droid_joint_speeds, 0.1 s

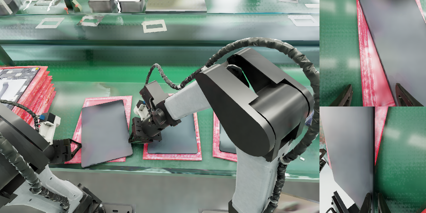R joints 39 107 52 -9 -34 32, 235 122 16, -7 66 -75, 24 -72 -66, 12. L joints 62 85 31 -30 41 54, 197 324 24, 61 -23 -75, -1 -96 29, 66. Camera -79 -8 573, 64 7 -76, 6 -100 -3

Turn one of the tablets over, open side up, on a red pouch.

[0.14, -0.06, 0.02, 0.17, 0.05, 0.32, 0.88, 0.01, -0.01, 0.00, 0.01, 0.04, 0.01, 0.30]
